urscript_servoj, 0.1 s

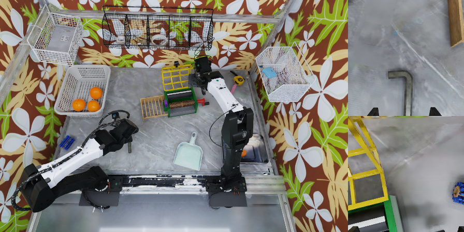R joints 17 114 104 -44 12 16, 505 -184 180, 61 -2 -80, -5 -100 -1, 87. L joints -43 59 41 -47 -30 -49, 223 209 126, 60 11 -79, 19 -98 1, 45. Camera -161 -26 981, 49 -2 -87, 0 -100 2
servoj([0.2940, 1.9941, 1.8132, -0.7686, 0.2058, 0.2796]) # right
rq_move(15) # right
servoj([-0.7492, 1.0320, 0.7104, -0.8219, -0.5165, -0.8629]) # left
rq_move(131) # left

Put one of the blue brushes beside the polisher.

servoj([0.2246, 1.9557, 1.7265, -0.7356, 0.2070, 0.3122]) # right
rq_move(0) # right
rq_move(128) # left
